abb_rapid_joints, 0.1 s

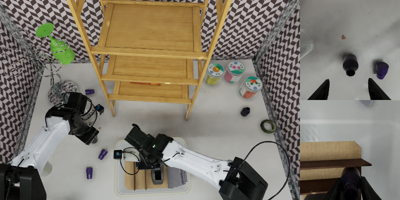R joints 55 105 75 -42 -6 -36, 215 39 75, 8 30 -95, 99 3 10, 33. L joints -9 95 68 -55 2 28, 316 250 81, 11 -6 -99, -60 -80 -2, 61. Camera 15 -3 941, 47 0 -88, -2 -100 -1
T_ROB_R: MoveAbsJ [55.3,105.2,75.3,-42.3,-5.7,-36.4], vmax, fine, tool0;
T_ROB_R: g_MoveTo 33.5;
T_ROB_L: MoveAbsJ [-9.3,95.4,68.2,-55.3,1.8,27.5], vmax, fine, tool0;
T_ROB_L: g_MoveTo 61.1;

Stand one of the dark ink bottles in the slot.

T_ROB_R: MoveAbsJ [55.2,103.4,70.4,-36.3,-6.0,-36.5], vmax, fine, tool0;
T_ROB_R: g_MoveTo 30.2;
T_ROB_L: MoveAbsJ [-9.9,97.2,64.8,-50.8,1.7,26.8], vmax, fine, tool0;
T_ROB_L: g_MoveTo 60.1;
